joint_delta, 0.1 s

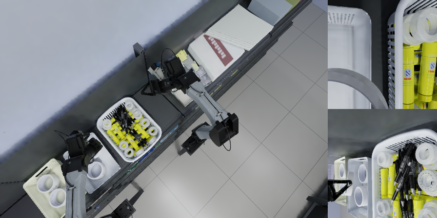R joints -9 75 70 -50 -49 23, 323 -233 267, 48 69 -53, -2 -60 -80, 92. L joints -27 92 74 -46 7 -31, 333 120 151, 32 -30 -90, -1 -95 31, 9. Camera 23 -47 1083, 22 -21 -95, -68 -73 0

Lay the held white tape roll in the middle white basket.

R497493499497500503501 L520510483478359597491
